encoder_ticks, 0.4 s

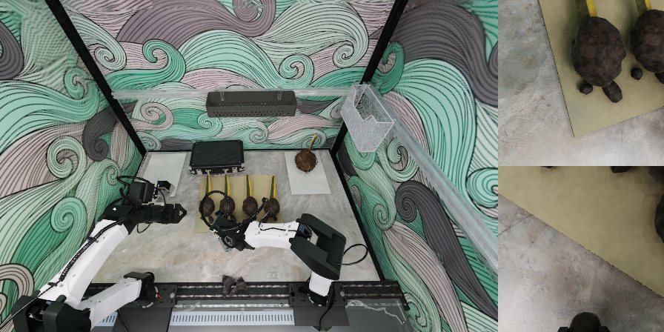R joints 64 99 56 -22 13 24, 205 20 47, 38 26 -89, 60 -80 2, 16. L joints -9 60 49 -47 15 -6, 253 220 168, 46 -34 -82, -20 -94 28, 79. Camera -128 -67 880, 65 0 -76, -1 -100 -1
2772,3179,2685,1797,2192,2317,16,1950,2730,2603,1510,2223,1984,79

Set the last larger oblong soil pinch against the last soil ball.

2772,3184,2775,1674,2315,2576,11,1950,2730,2603,1510,2223,1984,79
